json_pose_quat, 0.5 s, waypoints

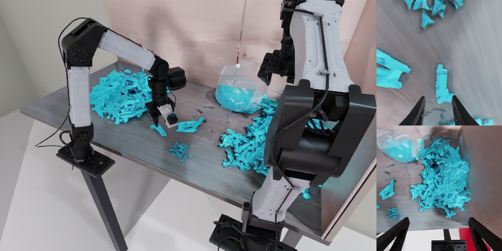R 280 -258 317, 50 -1 -87, -3 -100 -1, 95. L 272 163 44, -1 2 -100, -87 49 1, 42. Camera -314 -297 602, 68 39 -62, 50 -87 0
{"right": {"position": [0.280, -0.258, 0.317], "rotation": [0.001, 0.966, -0.014, 0.260], "gripper": 0.095}, "left": {"position": [0.272, 0.163, 0.044], "rotation": [0.000, -0.505, 0.863, 0.009], "gripper": 0.042}}

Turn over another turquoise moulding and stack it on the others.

{"left": {"position": [0.301, 0.140, 0.061], "rotation": [0.003, -0.621, 0.784, 0.006], "gripper": 0.043}}
